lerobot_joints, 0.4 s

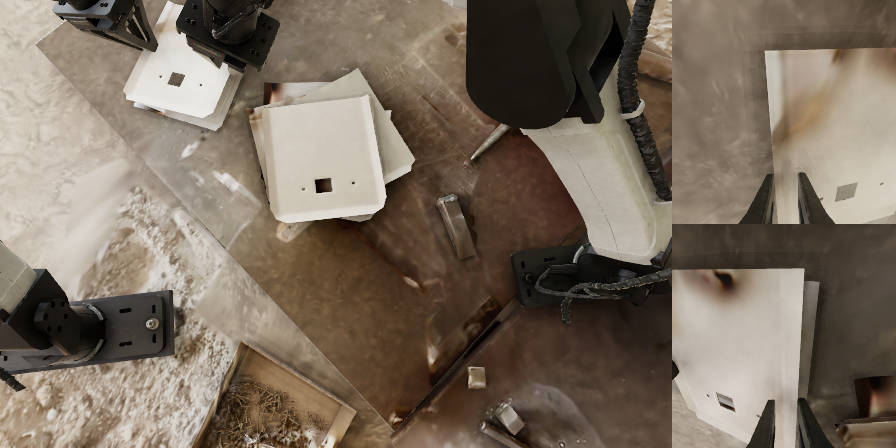R joints 51 140 122 -54 -5 77, 331 115 43, 11 29 -95, -41 -86 -31, 16. L joints -6 125 94 -64 17 20, 387 232 33, -11 -28 -95, -40 -87 30, 17. Camera -10 2 516, 21 -1 -98, -12 -99 -1
{"right_j1.pos": 51.2, "right_j2.pos": 140.4, "right_j3.pos": 121.6, "right_j4.pos": -53.9, "right_j5.pos": -5.4, "right_j6.pos": 77.1, "right_grip.pos": 17, "left_j1.pos": -5.9, "left_j2.pos": 124.9, "left_j3.pos": 94.1, "left_j4.pos": -63.9, "left_j5.pos": 16.7, "left_j6.pos": 19.6, "left_grip.pos": 18}

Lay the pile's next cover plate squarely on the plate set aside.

{"right_j1.pos": 52.8, "right_j2.pos": 140.6, "right_j3.pos": 119.7, "right_j4.pos": -44.7, "right_j5.pos": -4.9, "right_j6.pos": 78.2, "right_grip.pos": 17, "left_j1.pos": -7.5, "left_j2.pos": 125.5, "left_j3.pos": 92.9, "left_j4.pos": -66.5, "left_j5.pos": 20.7, "left_j6.pos": 20.1, "left_grip.pos": 17}
